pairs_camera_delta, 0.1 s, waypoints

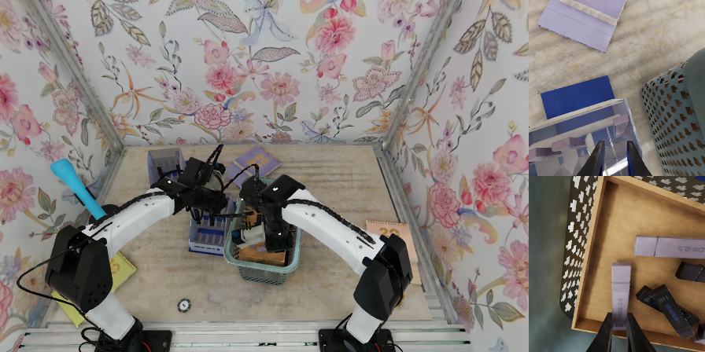R 33 191 762, 1 63 78, -12 -77 62, 13. L -138 86 896, 37 20 91, 88 23 -41, 20. Camera 884, -1 -63 -78

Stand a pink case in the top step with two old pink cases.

R: position x=-3 y=-23 z=-24 rotation rx=-0.1 ry=+0.8 rz=+0.1 grip=-6 | L: position x=-3 y=-14 z=-26 rotation rx=+0.8 ry=+0.5 rz=-0.3 grip=-1
